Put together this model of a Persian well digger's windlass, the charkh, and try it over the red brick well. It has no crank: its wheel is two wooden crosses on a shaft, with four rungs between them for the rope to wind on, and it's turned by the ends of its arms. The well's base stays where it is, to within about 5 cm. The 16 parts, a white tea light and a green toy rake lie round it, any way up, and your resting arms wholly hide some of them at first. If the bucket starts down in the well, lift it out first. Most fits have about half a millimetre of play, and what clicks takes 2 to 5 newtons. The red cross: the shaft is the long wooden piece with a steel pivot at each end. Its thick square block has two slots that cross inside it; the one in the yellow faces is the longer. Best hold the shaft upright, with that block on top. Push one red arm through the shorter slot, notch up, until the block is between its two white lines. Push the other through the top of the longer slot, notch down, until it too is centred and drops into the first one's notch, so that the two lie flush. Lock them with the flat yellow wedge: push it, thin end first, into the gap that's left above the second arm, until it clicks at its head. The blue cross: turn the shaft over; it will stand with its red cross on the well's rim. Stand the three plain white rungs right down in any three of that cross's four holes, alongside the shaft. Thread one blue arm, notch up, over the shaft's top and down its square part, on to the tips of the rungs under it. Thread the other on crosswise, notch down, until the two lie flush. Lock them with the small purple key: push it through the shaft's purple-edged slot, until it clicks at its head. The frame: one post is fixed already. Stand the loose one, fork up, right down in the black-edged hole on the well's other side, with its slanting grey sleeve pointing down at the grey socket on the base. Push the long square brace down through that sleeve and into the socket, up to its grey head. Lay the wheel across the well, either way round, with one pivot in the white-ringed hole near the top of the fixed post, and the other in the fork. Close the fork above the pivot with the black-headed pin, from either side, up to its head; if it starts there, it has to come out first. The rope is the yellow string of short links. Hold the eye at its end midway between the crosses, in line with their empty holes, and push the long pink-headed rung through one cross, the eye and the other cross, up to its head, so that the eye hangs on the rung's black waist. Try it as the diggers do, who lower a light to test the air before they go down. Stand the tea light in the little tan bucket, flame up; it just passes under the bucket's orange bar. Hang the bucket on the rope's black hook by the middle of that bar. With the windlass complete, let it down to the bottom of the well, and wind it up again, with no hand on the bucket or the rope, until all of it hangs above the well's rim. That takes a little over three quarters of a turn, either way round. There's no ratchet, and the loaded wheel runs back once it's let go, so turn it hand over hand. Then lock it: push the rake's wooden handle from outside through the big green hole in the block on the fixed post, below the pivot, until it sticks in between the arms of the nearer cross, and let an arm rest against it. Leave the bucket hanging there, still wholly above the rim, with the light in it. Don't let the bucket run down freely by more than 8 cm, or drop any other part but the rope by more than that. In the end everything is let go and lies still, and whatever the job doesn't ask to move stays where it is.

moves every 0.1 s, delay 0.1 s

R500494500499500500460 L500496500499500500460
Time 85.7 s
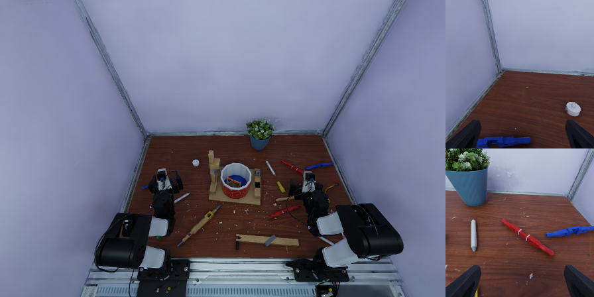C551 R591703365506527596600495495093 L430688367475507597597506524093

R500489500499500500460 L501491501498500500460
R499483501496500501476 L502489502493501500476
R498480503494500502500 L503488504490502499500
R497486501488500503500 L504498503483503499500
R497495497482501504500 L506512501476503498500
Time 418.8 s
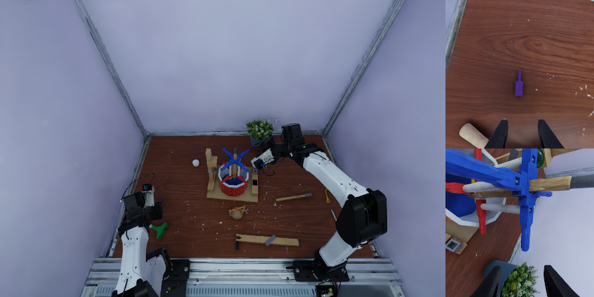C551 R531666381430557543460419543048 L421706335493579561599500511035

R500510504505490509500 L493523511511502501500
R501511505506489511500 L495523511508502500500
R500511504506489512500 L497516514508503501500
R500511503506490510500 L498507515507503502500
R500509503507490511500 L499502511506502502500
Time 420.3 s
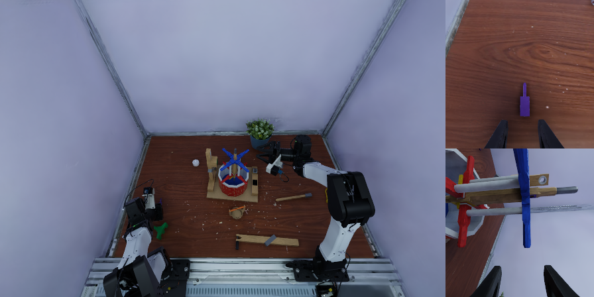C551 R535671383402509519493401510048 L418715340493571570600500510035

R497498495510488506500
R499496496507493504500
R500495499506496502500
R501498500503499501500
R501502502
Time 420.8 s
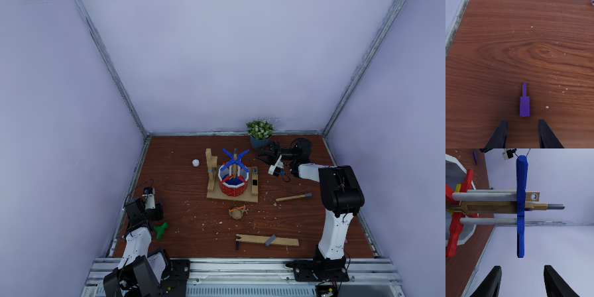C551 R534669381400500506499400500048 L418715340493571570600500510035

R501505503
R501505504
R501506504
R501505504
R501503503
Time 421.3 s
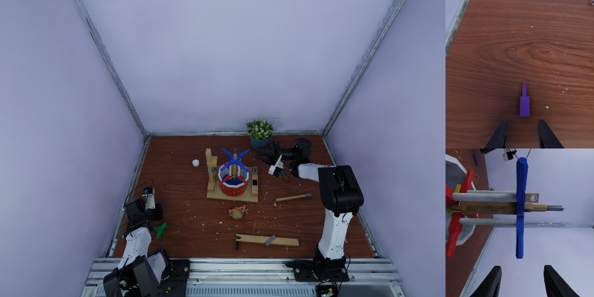C551 R534670381400500506500400499049 L418715340493571570600500510035

R501501502
R501500502
hold
hold
hold
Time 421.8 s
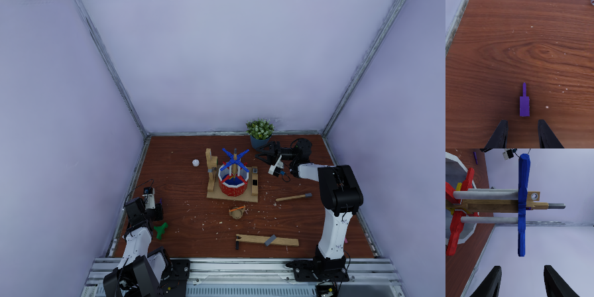C551 R534670381400500507500400499049 L418715340493571570600500510035

hold
hold
L501508503
L501514507500501499500
L500512508
L495505514505500502500
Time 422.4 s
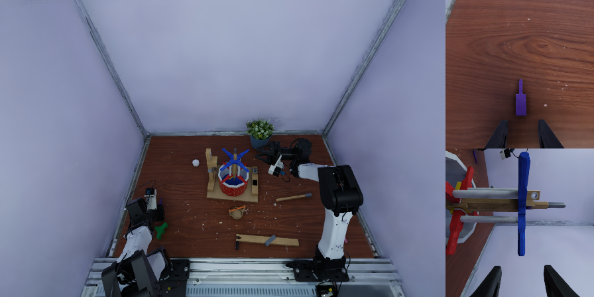C551 R534670381400500507500400499049 L419720339496574567600498508035

L493495519509500504500
L492494520509499504500
L493496516507499503500
L494497512505499502500
L495500508504498501500
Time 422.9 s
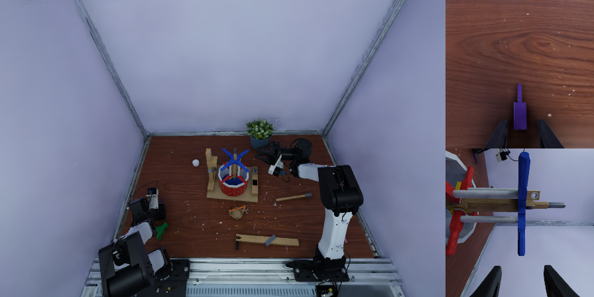C551 R534670381400500507500400499049 L419723342496572569600499506035

L497501506503498501500
L498503505502499501500
L497500505
L496500503
L497500501
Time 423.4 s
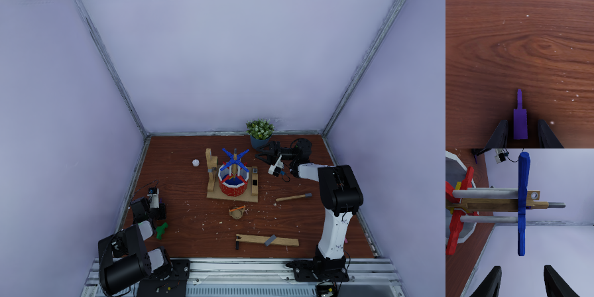C551 R534670381400500507500400499049 L419724344496571570600499506035

L497500501
L497500500
L497500500
L498500500
L498500500
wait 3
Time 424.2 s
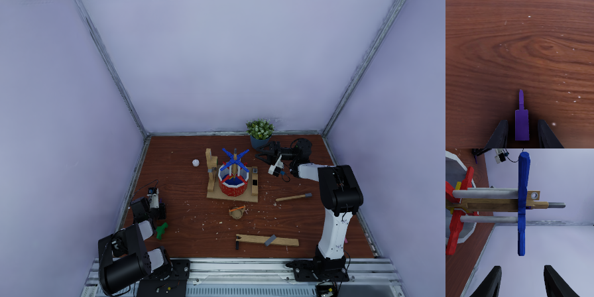C551 R534670381400500507500400499049 L419724344496571570600500507035

hold
L500500500500499500466
L500500500500500500466
L501500500500500499487
L501500500500501499489
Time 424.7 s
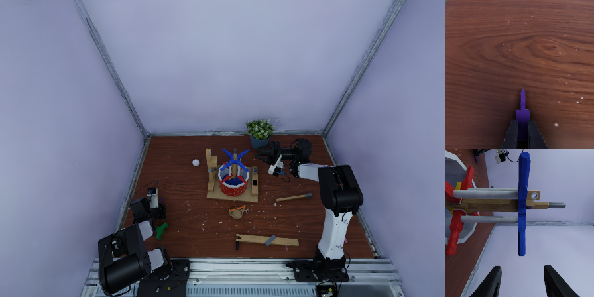C551 R534670381400500507500400500049 L418724344494571570600500508013

L501500500500501499489
L501500500500501499489
L503491500
L503482500500502500490
L502474501
L500468504
L500477503
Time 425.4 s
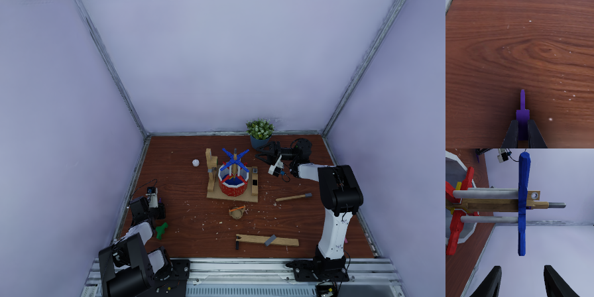C551 R534670381400500507500400500049 L418720344495571570600500508013

L502489500
L503496499
L501495502
L500492504
L499491505
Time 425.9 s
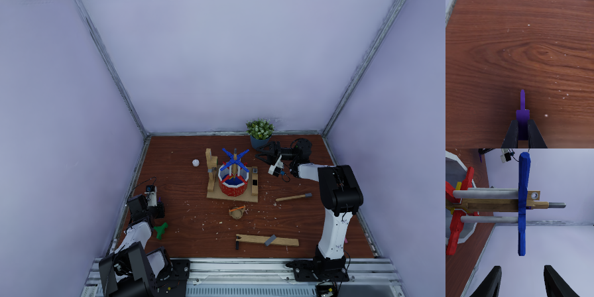C551 R534670381400500507500400500049 L419718343496573569600499508013

L499491506503501501490
L499492505
L499495504
L500497502
L499498501
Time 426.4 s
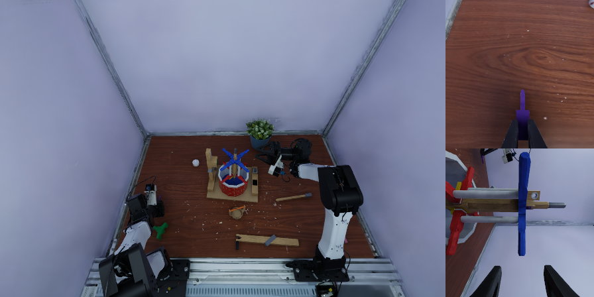C551 R534670381400500507500400500049 L419716344496571570600499507013

hold
hold
hold
hold
R495500501500500500482 L501489503500501499490
R490499502500501500482 L504479505
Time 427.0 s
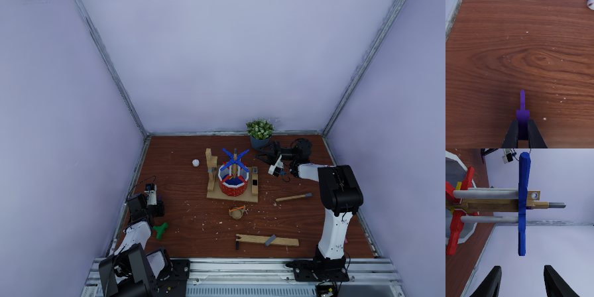C551 R534670381400500507500400500045 L419715344496571570600499506013

R488499502500500500490 L509468510498503497490
R487498502 L516467510496505495490
R487497501 L517475506493504494490
R490496502 L522480503491504493490
R493495503 L525482501490505492490
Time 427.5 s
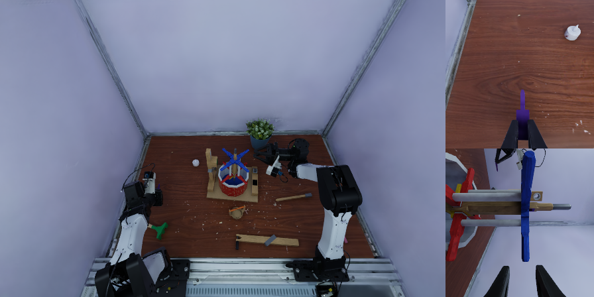C551 R531671381400501507499400501031 L422699351501568573600499500013

R495495503 L526479503490505492490
R496495503 L517491499491502494490
R495495502 L520493498491503494490
R496494502 L524492497490504494490
R496495502 L529482502491506494490
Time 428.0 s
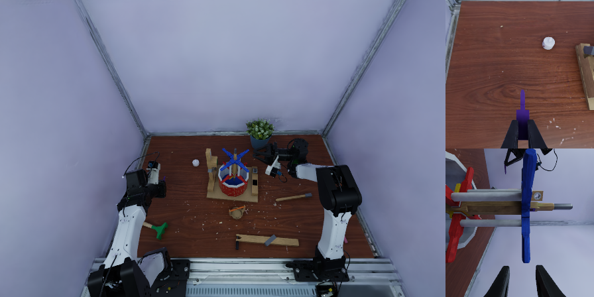C551 R531671381400501508499400501031 L430688354510571570599494491013

R498496502 L520487501493504495490
R499498501 L520490498492504495490
L524492496491505495490
L532484498491508495490
L523489498493505496490
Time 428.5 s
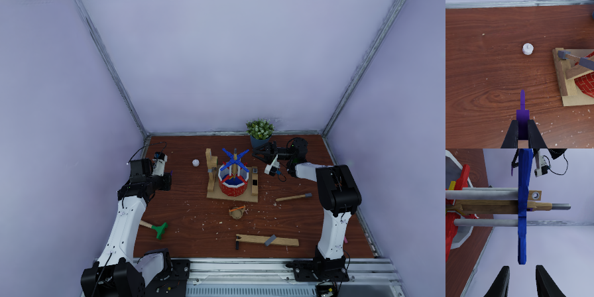C551 R530670382400500508500400500031 L440678357520573566598490482013

L524491496493506497490
L527493494491507497490
L534487495492509497490
L524492496493506498490
L525495494493506498490
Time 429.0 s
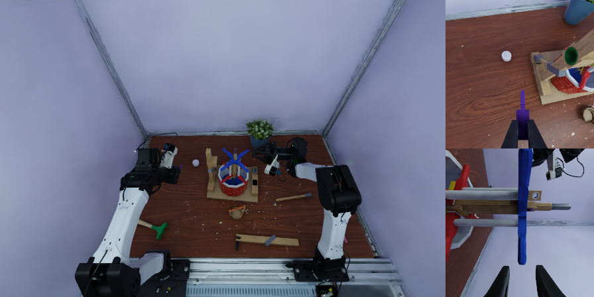C551 R530670382400500508500400500031 L452668358530573562594487469013

L528496492493508499490
L536491493494511499490
L525494495495508499490
L526498495495508500490
L531501494495510501490
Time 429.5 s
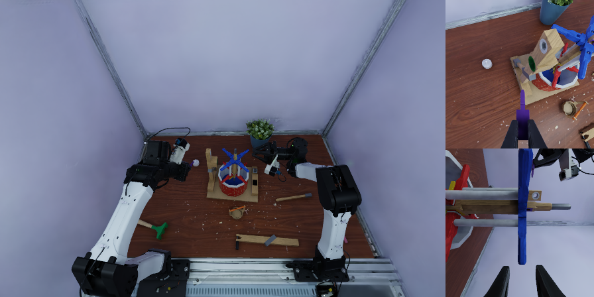C551 R530670382400500508500400500031 L464661356539573556589486457013

L537499494496513502490
L539501497499514503490
L539506499501515504490
L534510500501513505490
L533514508504512506490
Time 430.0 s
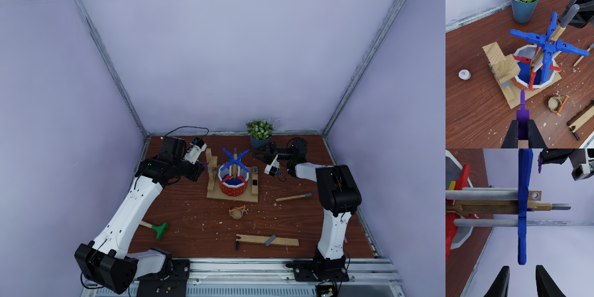C551 R530670382400500508500400500031 L480660353548574547579487440013

L531514514507511506490
L525512515507508505490
L521513517507506504490
L517513519507504504490
L515513518506503504490
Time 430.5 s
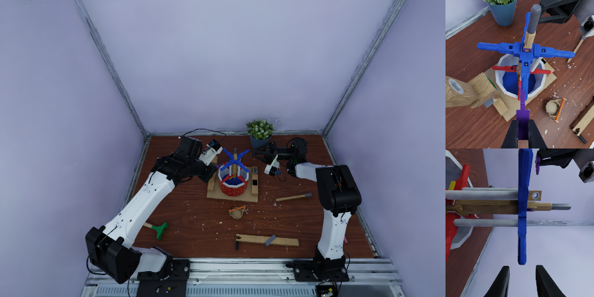C551 R530670382400500508500400500031 L491663355552573544570494428013

L513515516504502504490
L511515514503501503490
L509514512502501503490
L507513510
L506513509
